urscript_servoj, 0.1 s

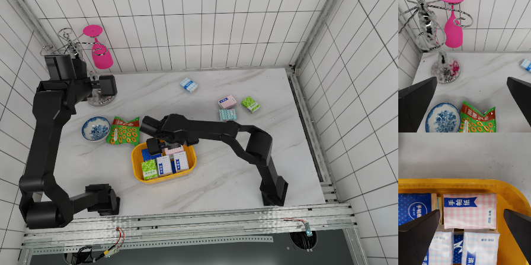R joints 65 115 88 -52 13 51, 214 61 74, 27 6 -96, 22 -98 0, 79. L joints 0 69 74 -43 -1 0, 351 306 306, 79 1 -62, 1 -100 -1, 86. Camera -169 -16 893, 47 -3 -88, -6 -100 0
servoj([1.1271, 2.0119, 1.5394, -0.9161, 0.2196, 0.8856]) # right
rq_move(20) # right
servoj([-0.0026, 1.1963, 1.2852, -0.7550, -0.0189, 0.0005]) # left
rq_move(0) # left

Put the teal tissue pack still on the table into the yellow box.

servoj([1.0053, 1.8989, 1.4904, -0.9595, 0.2019, 0.7932]) # right
rq_move(0) # right
